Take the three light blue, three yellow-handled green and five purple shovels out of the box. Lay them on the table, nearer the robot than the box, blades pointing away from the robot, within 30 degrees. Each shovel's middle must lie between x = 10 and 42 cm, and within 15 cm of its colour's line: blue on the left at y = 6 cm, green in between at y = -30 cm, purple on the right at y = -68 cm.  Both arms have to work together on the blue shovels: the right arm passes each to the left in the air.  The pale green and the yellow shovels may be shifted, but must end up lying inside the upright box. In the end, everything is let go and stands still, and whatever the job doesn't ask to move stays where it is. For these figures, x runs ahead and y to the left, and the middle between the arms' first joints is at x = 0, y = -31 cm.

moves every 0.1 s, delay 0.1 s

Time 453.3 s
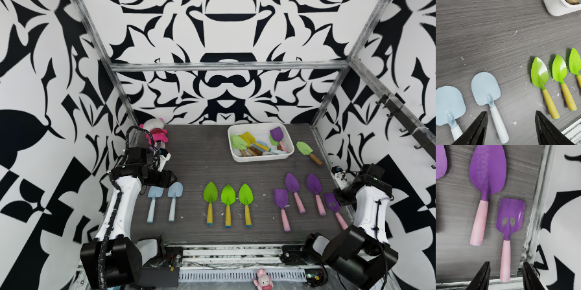C552 R628692330518595526595476519038 L449683344540583540590471468055

R448487555505492509505
R449483559507493508500
R450483559507496509500
R451483560507498509500
R450484558506500510500
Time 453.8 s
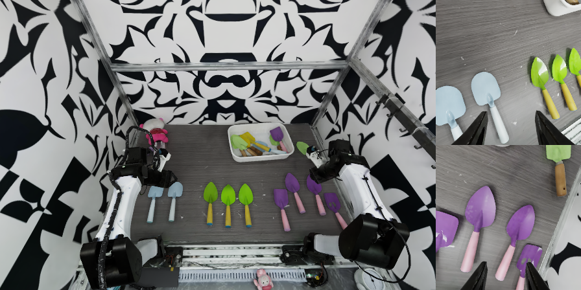C552 R607686354506594534592482534044 L449683344540583540590471468055

R450484556504502510500
R450486553502504511506
R450487550501505511506
R451489549500506511506
R451489549499507511500
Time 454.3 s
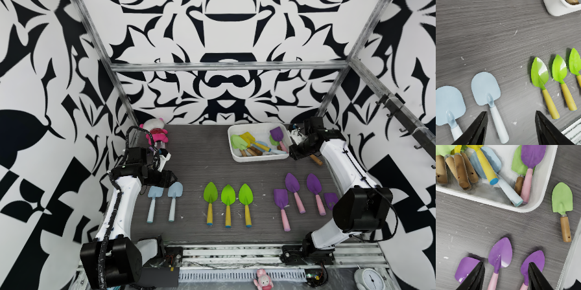C552 R587678379497591541594488533050 L449683344540583540590471468055

R453490548499507511500
R455492545498508511500
R461495536497507510500
R466498530496507509500
R483503515496505505500
